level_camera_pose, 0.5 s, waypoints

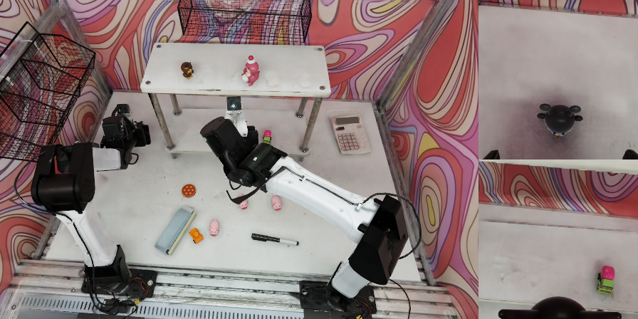R -8 578 470, -1 46 89, 100 -3 3, 42. L -378 786 644, -7 50 86, 100 0 8, 74. Camera 853, 0 84 55, 100 0 0
R498645368499546589600497503042 L406697411493550586600500508074

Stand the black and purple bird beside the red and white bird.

R519611377485546587598498518000 L406697411493550586600500508075
